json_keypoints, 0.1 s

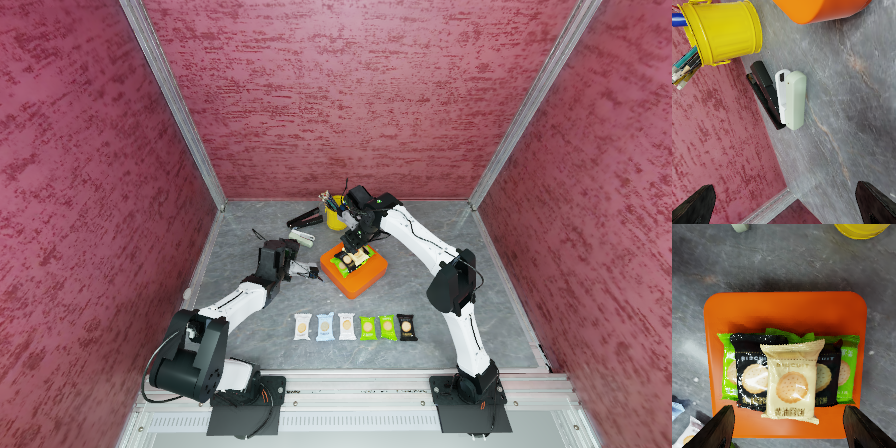R 399 -3 158, 22 18 -96, 63 -77 0, 70. L 383 216 127, 82 -15 -55, -50 27 -82, 91. Camera -131 74 893, 64 -1 -77, -1 -100 1
{"right": {"points": [373.1, -24.8, 272.9, 370.7, 31.9, 158.0, 427.6, -37.5, 157.7]}, "left": {"points": [284.4, 233.6, 192.6, 354.9, 230.3, 80.8, 410.9, 200.8, 172.4]}}

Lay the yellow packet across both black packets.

{"right": {"points": [342.3, -52.9, 288.2, 339.7, 3.5, 173.1, 396.3, -66.7, 172.8]}, "left": {"points": [284.4, 233.5, 192.5, 354.7, 230.2, 80.4, 411.0, 200.4, 172.4]}}
